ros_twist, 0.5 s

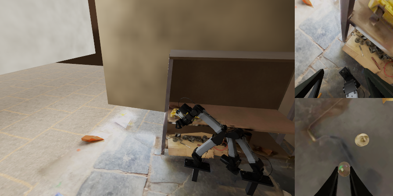R 180 -144 14, 41 -35 -84, -64 -77 1, 27. L 90 393 496, 32 39 -86, 76 -65 -2, 92. Camera -971 384 1232, 87 25 -42, 28 -96 0

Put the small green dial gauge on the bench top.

right_twist: {linear: {x: 0.016, y: 0.026, z: 0.013}, angular: {x: 0.06, y: -0.04, z: 0.02}}
right_gripper: {position: 0.000}
left_twist: {linear: {x: 0.000, y: 0.000, z: 0.000}, angular: {x: 0.00, y: 0.00, z: 0.00}}
left_gripper: {position: 0.092}
